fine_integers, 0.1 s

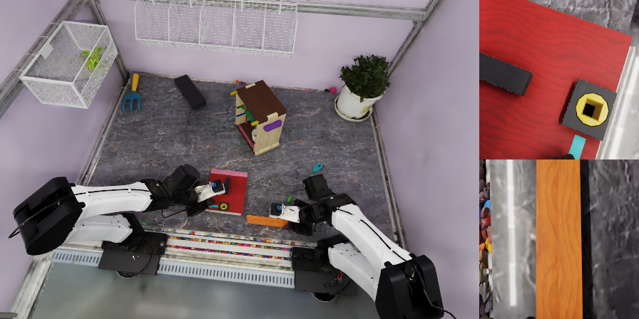R 107 -184 29, 0 46 -89, 100 -4 -2, 26. L 152 80 34, 21 -59 -78, -94 -33 0, 0. Camera -160 -30 888, 50 3 -87, 10 -100 2
10734,-18377,2859,-19883,-19054,-4633,2570,15215,7964,3424,21613,-15267,7627,0

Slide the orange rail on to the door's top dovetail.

11457,-17501,2905,-19405,-19171,-5554,0,15213,7987,3400,21624,-15268,7625,3
